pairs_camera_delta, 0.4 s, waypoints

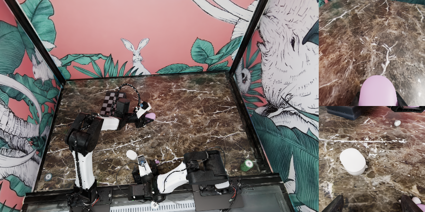R -82 293 941, -31 -39 87, 93 -30 20, 73. L -53 65 1075, 84 2 54, 35 74 -58, 40. Camera 986, -1 -56 -83

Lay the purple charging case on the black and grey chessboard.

R: position x=+2 y=+6 z=+7 rotation rx=+5.2 ry=+6.9 rz=+10.3 grip=+1 | L: position x=-54 y=-40 z=+4 rotation rx=+3.3 ry=-5.6 rz=-8.6 grip=-7
